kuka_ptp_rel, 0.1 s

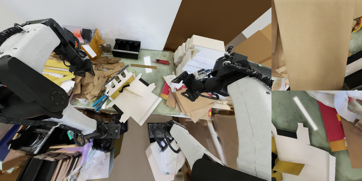R joints -29 69 61 -71 -24 17, 226 -245 166, 35 28 -89, -60 -66 -44, 93. L joints 15 107 97 -84 3 3, 325 279 142, -5 -6 -100, 20 -98 5, 49. Camera 52 -3 547, 38 -1 -92, -1 -100 1

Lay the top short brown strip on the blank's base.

R: GRIP(94.0)
L: PTP_REL {A1 -0.38, A2 -1.55, A3 -0.43, A4 -0.06, A5 0.00, A6 3.16}
L: GRIP(43.1)
